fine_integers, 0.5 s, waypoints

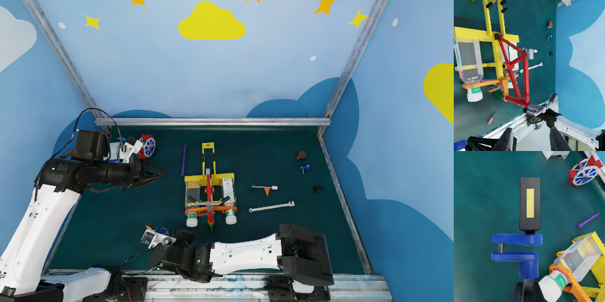R 139 123 127, 64 50 -59, 77 -44 46, 7. L 253 143 319, 32 -73 -61, -2 -64 77, 34. Camera -99 -61 871, 63 -1 -78, -1 -100 0
13944,12275,12682,-22319,-16486,-14152,747,25348,14251,31942,22415,1512,3724,3354

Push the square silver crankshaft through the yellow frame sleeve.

12907,6861,21420,-18371,-18705,-18500,0,22592,10572,35707,20158,3524,-580,3366
